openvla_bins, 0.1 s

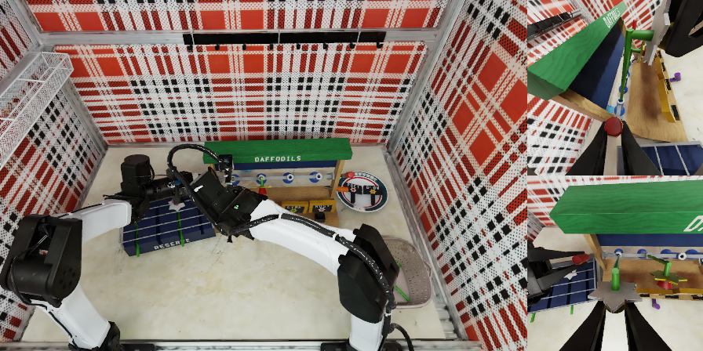R -92 50 805, -8 -20 98, 100 -4 8, 24. L -176 13 883, 85 -20 49, 24 97 -3, 19. Camera 877, -1 -64 -77

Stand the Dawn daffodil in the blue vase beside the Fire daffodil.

128 128 129 128 128 128 0 128 128 128 128 128 128 0
